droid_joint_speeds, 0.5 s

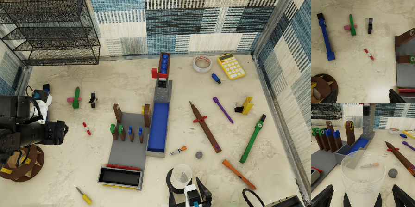R joints 106 88 26 -56 77 119, 122 -137 95, 96 17 -21, 17 -99 1, 90. L joints -6 69 67 -58 1 2, 296 271 205, 49 -7 -87, -15 -99 0, 78. Camera 19 -46 827, 49 -2 -87, -5 -100 -1

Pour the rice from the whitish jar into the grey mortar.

[-0.28, -0.36, -0.41, 1.90, 0.06, -1.79, 0.05, 0.00, 0.00, 0.00, 0.01, 0.01, -0.01, 0.17]
